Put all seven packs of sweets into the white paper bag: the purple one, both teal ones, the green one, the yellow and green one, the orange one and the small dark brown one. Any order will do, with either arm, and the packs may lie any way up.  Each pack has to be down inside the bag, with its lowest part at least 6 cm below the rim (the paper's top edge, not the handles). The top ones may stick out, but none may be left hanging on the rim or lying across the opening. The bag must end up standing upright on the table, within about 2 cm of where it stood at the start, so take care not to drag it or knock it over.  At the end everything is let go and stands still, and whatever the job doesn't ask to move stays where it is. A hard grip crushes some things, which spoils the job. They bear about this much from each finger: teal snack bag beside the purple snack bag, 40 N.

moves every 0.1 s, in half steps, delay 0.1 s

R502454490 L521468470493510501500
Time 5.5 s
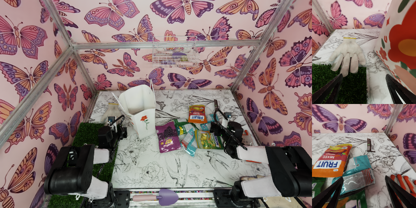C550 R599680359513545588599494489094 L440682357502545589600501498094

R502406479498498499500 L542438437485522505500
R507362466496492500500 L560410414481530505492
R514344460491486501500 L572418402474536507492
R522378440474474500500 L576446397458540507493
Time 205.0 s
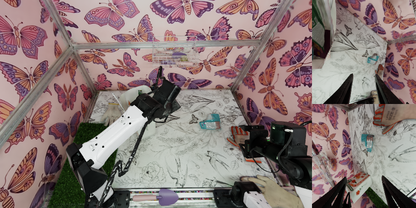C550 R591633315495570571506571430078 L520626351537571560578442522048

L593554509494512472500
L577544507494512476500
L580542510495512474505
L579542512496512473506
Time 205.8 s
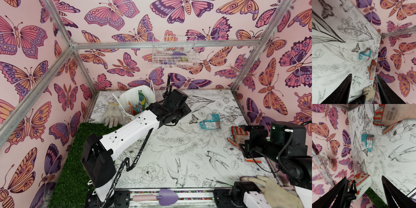C550 R591633315495570571506571430078 L538640353553567552569430520053

L587552515496514468500
L571544511497512475500
L570546509497514475500
L574544510497514471500
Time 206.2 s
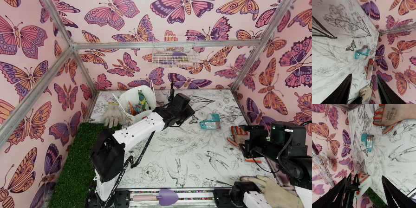C550 R591633315495570571506571430078 L546648356561562549562424519053

L581552513496516468500
L566548507497514475500
L562552506497514475506
L566546507498514473506
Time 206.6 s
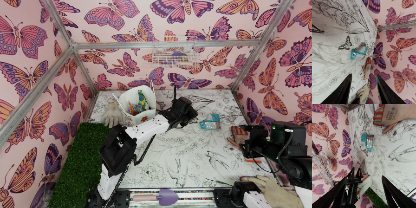C550 R591633315495570571506571430078 L554657358569557544556419519055

L575554511497514469500
L560546507497512475500
L559544504497514475506
L561536505500514472506
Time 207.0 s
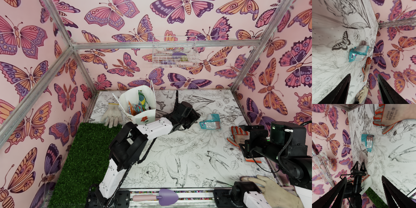C550 R591633315495570571506571430078 L562668360575553540549415520061

L567546510501514470500
L555536507501512475500
L542534502504510480500
L532522500506508481500
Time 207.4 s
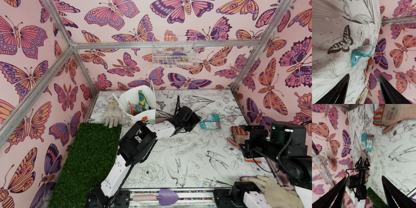C550 R591633315495570571506571430078 L566679361579550536545413521064

L528522500507508483500
L523538496505508487500
L519544495504506491500
L517538494503506493500
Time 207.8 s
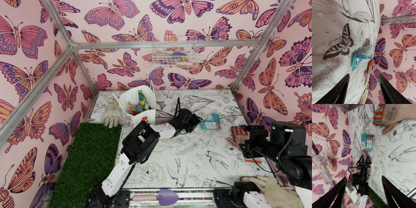C550 R591633315495570571506571430078 L568683362581545537541411519064

L516526493501506492500
L514522493501506492500
L514520493503506493500
L514522493502506494500
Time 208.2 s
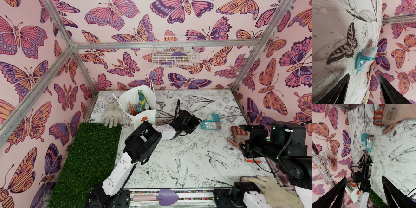C550 R591633315495570571506571430078 L569687363582544537540410518064

L512526492500506494500
L513528490500506494500
L514522493502506494500
L514516491502506494500
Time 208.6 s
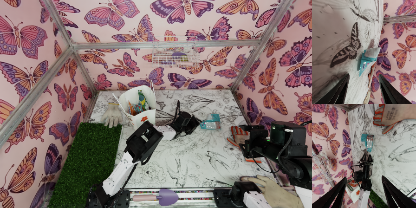C550 R591633315495570571506571430078 L569690363582544537540410518064

L513512490500506494500
L513512490500506496500
L511512489500506496500
L511512489500506496500
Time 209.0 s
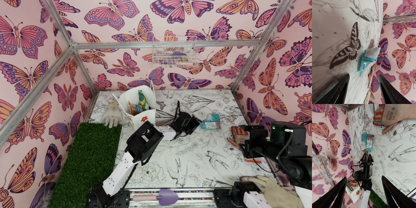C550 R591633315495570571506571430078 L570690363582544537540410518064

L510512491500506496500
L510512491500506496500
L510512491500506496500
L511512489500506496500
L510512491500506496500
L508512490
L508512490
L507512492
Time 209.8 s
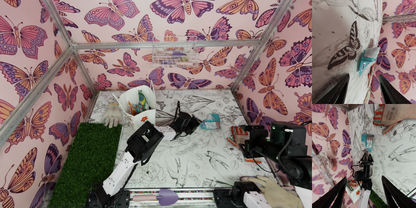C550 R591633315495570571506571430078 L570690363583542536539409517064

L507512492
L507512492
L507512492
L507514492
L506512491
L503512493
L503514493
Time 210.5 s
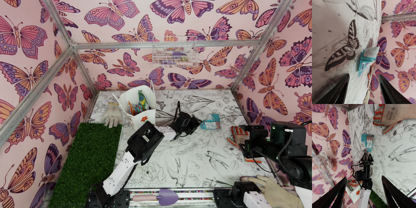C550 R591633315495570571506571430078 L571690363584541536537409516064

L503514493
L503512493
L501512492
L501512492
L501514492
L519512497
L537514500
L550512505
L545514507
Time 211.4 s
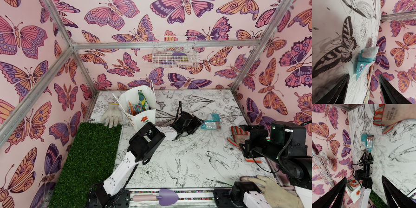C550 R591633315495570571506571430078 L575690363585539535536408515064

L533514509495498507500
L517516511495496507500
L512514513497496507500
L511514511497496507500
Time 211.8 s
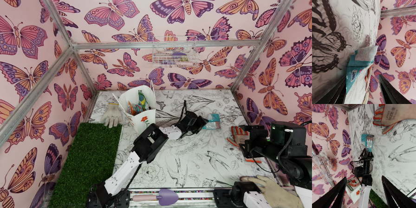C550 R591633315495570571506571430078 L581690364586539533536408515064

L511514511497496507500
L512512509498496506500
L506512507498496506500
L506508507498496506495
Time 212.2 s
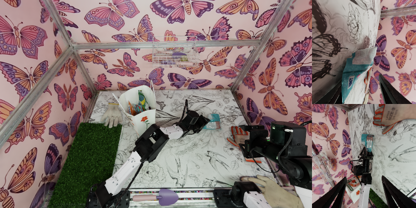C550 R591633315495570571506571430078 L584690365586539533536408515064

L506504507498496506495
L504504506498496506491
L500502504499496504491
L499500504499496504491
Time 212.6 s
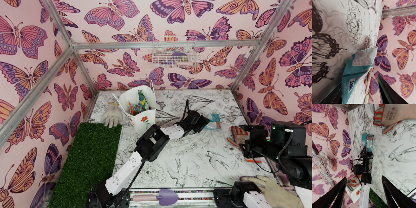C550 R591633315495570571506571430078 L585691365585541533538409516055

L500498506499496502491
L500496506499496502491
L501494507502496501491
L501492507502496501491
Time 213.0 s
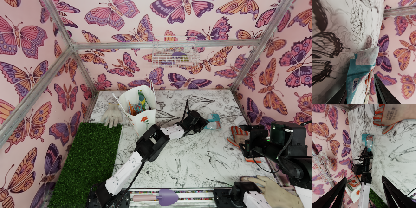C550 R591633315495570571506571430078 L584692365584542533539409517040

L501490509503496499491
L501490507503496499491
L501490507503496499491
L501490507503498499491
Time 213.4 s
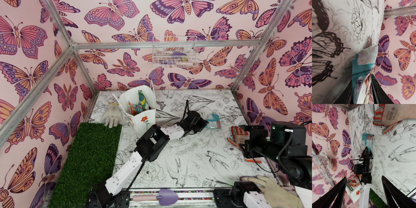C550 R591633315495570571506571430078 L584692365584543533539410517028

L501490507503498499491
L501490507503498499491
L501490509503496499491
L501490509503496499491
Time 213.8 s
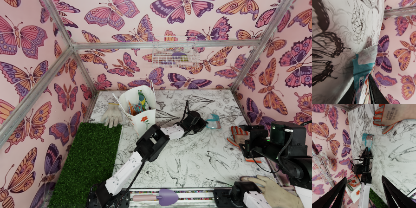C550 R591633315495570571506571430078 L584692365584543533539410518020

L501490509503496499491
L501490507503498499492
L501490507504498500495
L501490507504498500495
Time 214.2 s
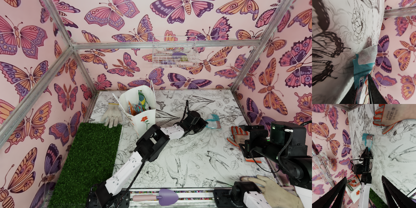C550 R591633315495570571506571430078 L584692365584542533539410518018

L501490507504498500506
L501490507
L501490507
L501490507
L501492507
L500492504
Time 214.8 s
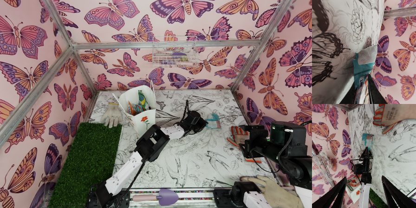C550 R591633315495570571506571430078 L584692366584542533538409518018

L500492504
L500492504
L500492504
L500492504
L500492504
L500492504
L500492504
L501494503
L501494503
L500494500
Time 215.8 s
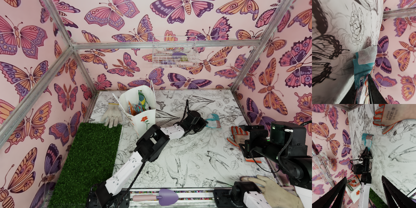C550 R591633315495570571506571430078 L584692366584542534539409517018

L500496500
L500496500
L500496500
L500494500
L500496500
L500496500
L500496500
L500496500
L500496500
L500486500
L500478500
L498460499
L496440499
L480406490503498503500
L466372482505496504500
L450338475509494506500
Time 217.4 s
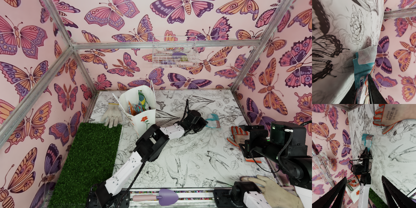C550 R591633315495570571506571430078 L583690365582545534541411518018

L464354483511496500500
L460352482513496501500
L448366475511494504500
L431370464508492512500
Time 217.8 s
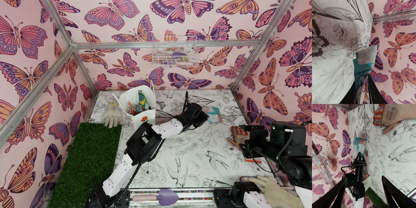C550 R591633315495570571506571430078 L578669364581544539542410514018

L421354460510490513500
L418340458512490513500
L438384467509494510500
L460440477503496508500
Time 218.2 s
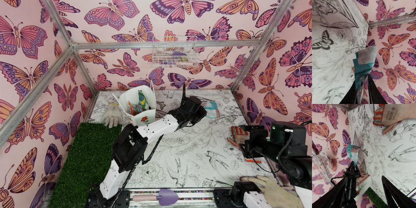C550 R591633315495570571506571430078 L567645359576546546547412511018

L478490485500498506500
L487512488495500507500
L491504490
L493500491
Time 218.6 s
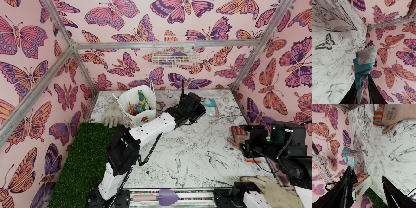C550 R591633315495570571506571430078 L565644358574549546550414512018

L495496491
L495494491
L497494492
L497494492
L497494492
L497492492
L497492492
L497492492
L497492492
L497492492
L497492492
L497492492
L497492492
L496492494
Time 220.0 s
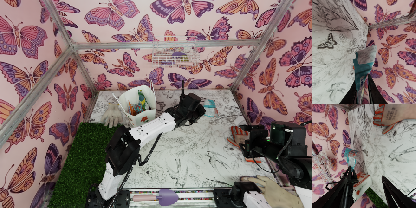C550 R591633315495570571506571430078 L564645357573550546551415512018

L498488495
L499482497
L499478497
L499478497
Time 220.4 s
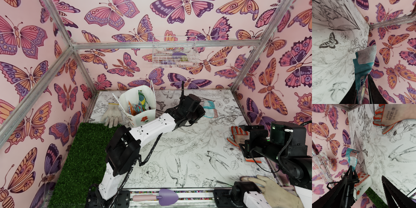C550 R591633315495570571506571430078 L564647357573551545551415513018

L499480497
L463452485506492502500
L428426471507486509500
L397400461510480517500
L384380462514476519500
L379392464512474524500
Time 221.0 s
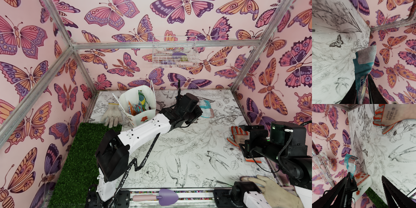C550 R591633315495570571506571430078 L555637352568553551554417513018

L374422465507472531500
L374444465503472536500
L374440465503472536500
L372424466506472533500
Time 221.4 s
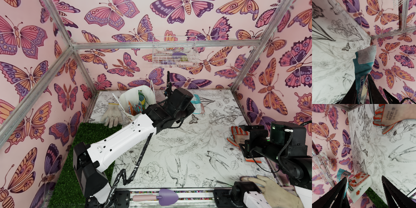C550 R591633315495570571506571430078 L536621345554558561563424517018

L367412466509472532500
L362414468508470533500
L357422469507468537500
L368442475502470538500
